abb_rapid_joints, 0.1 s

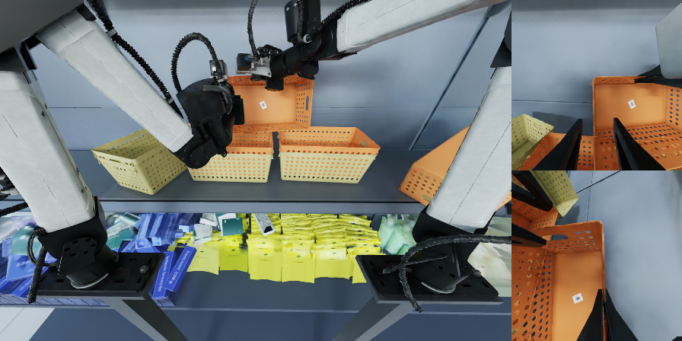R joints 34 98 83 -3 -11 -81, 428 16 296, 67 67 -31, 36 7 93, 2. L joints -49 97 37 78 -50 12, 361 94 247, 98 4 19, 4 -100 2, 41. Camera -156 2 351, 83 2 -56, 1 -100 -1
T_ROB_R: MoveAbsJ [33.9,98.0,82.5,-2.7,-10.6,-81.3], vmax, fine, tool0;
T_ROB_R: g_MoveTo 1.8;
T_ROB_L: MoveAbsJ [-48.8,97.3,36.5,78.0,-49.9,11.8], vmax, fine, tool0;
T_ROB_L: g_MoveTo 41.1;

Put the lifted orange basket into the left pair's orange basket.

T_ROB_R: MoveAbsJ [34.0,98.1,82.6,-3.8,-10.1,-81.9], vmax, fine, tool0;
T_ROB_R: g_MoveTo 0.0;
T_ROB_L: MoveAbsJ [-43.5,103.1,41.8,84.5,-43.3,14.2], vmax, fine, tool0;
T_ROB_L: g_MoveTo 32.2;
